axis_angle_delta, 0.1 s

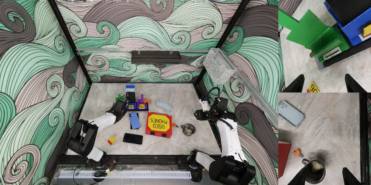R 266 -366 191, 52 3 -85, 6 -100 0, 60. L 367 224 87, 69 19 -70, -35 -76 -55, 70. Camera -120 60 894, 64 0 -77, 0 -100 1

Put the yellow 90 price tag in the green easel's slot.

right position: 0.0 0.0 0.0; rotation: -0.45 -0.89 -0.03 0.1; gripper: 6.0
left position: -3.2 3.9 -1.4; rotation: 0.38 0.87 -0.32 24.1; gripper: 6.5
